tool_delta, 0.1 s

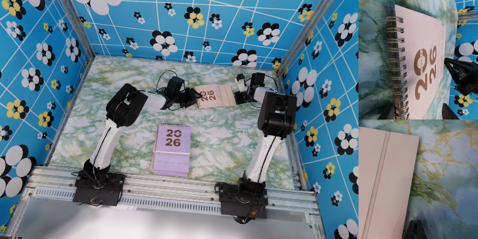R 344 869 643, -16 84 53, 96 0 29, 4. L 117 851 616, 83 47 30, 48 -87 5, 52. Camera 883, 2 87 50, 100 -3 0

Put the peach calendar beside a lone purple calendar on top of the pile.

R485472510508495500499 L490508517498496500499
